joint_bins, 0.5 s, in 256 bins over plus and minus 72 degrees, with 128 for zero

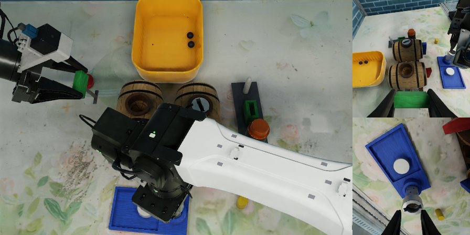R joints 62 111 93 -70 0 2, 180 21 109, 1 2 -100, 86 -51 0, 28. L joints 1 107 94 -81 58 99, 343 169 221, -1 -85 -53, -99 7 -8, 44. Camera 11 4 730, 46 0 -89, 0 -100 0

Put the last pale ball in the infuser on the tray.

128 92 77 189 128 124 136 128 128 128 128 128 128 0
